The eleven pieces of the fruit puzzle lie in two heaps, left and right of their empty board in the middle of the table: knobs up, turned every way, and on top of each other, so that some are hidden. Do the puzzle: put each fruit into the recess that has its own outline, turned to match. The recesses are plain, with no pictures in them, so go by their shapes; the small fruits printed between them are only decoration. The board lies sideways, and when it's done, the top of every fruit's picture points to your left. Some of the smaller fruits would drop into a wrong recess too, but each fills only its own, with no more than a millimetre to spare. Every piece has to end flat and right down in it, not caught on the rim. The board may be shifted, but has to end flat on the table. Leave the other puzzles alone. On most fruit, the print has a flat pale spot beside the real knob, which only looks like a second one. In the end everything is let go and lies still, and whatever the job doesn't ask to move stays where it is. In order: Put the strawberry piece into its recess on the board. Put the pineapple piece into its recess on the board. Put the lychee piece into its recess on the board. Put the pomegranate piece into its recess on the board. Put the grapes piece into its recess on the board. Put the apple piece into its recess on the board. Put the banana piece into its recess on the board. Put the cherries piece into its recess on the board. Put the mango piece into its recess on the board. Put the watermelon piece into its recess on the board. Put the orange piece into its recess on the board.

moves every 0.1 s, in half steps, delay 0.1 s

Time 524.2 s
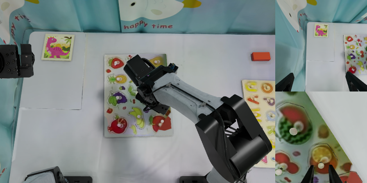C571 R513713314509599510584498447028 L425641319498586550600501502094

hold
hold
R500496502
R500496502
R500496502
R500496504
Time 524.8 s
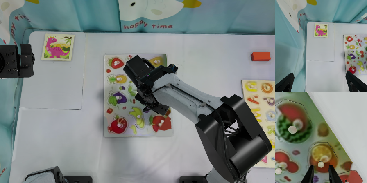C571 R512713313509599510584498446028 L425641319498586550600501502094

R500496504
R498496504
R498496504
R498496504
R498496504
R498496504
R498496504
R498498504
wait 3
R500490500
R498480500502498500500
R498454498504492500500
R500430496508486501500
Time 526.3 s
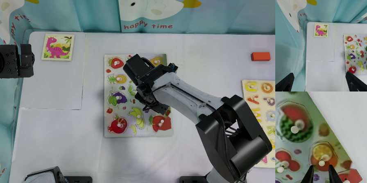C571 R512711314509599510584498446028 L425641319498586550600501502094

R512418495510480499500
R522418494512474497500
R546422496510472495508
R566424498509472493508
R587416502511472491513
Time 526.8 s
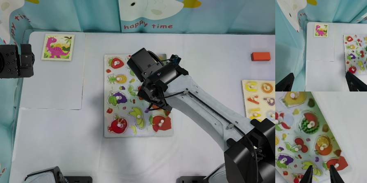C571 R514695314504598519590505456033 L425641319498586550600501502094

R595408502511470491509
R595404502511468489514
R593402502511466489510
R590404500511464489514
R588408496509462489509
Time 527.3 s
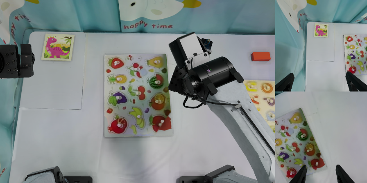C571 R534675316503596529594507467054 L425641319498586550600501502094

R584408497509462491514
R578406499509460491509
R574408499507460491514
R572408500507458491509
R560422499507458491514
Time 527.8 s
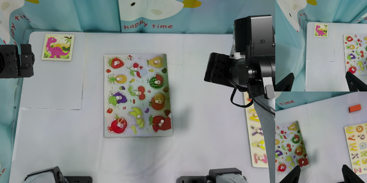C571 R554653316504592539598504480076 L425641319498586550600501502094

R550438502507458493509
R526466504504462496512
R513480507502466498508
R497494510502474498505
R493500513502480500500
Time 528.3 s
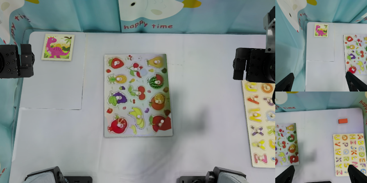C571 R565641315502590544600500495094 L425641319498586550600501502094

R491502513502486502500
R493502513502492502500
R493502515502494504500
R495502514502494504500
R497502514
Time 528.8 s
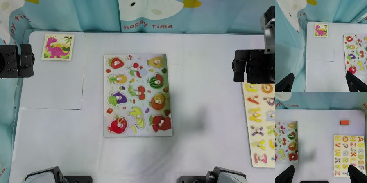C571 R564641315500590544600500501094 L425641319498586550600501502094

R499500512
R501498510
R501498506
R500498504
hold
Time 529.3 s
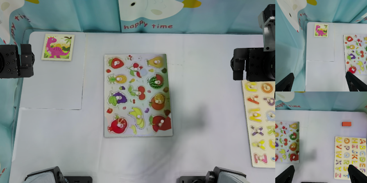C571 R564641317498589545600501503094 L425641319498586550600501502094

hold
hold
hold
hold
hold
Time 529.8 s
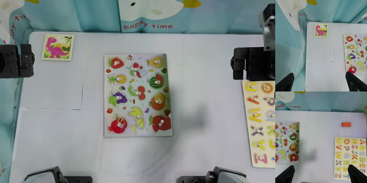C571 R564641317498589545600501503094 L425641319498586550600501502094

hold
hold
hold
hold
hold
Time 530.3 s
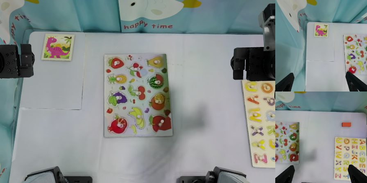C571 R564641317498589545600501503094 L425641319498586550600501502094

hold
hold
hold
hold
hold
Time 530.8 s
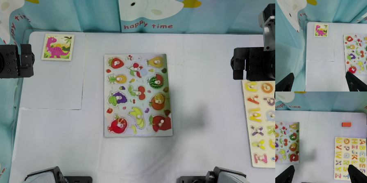C571 R564641317498589545600501503094 L425641319498586550600501502094

done
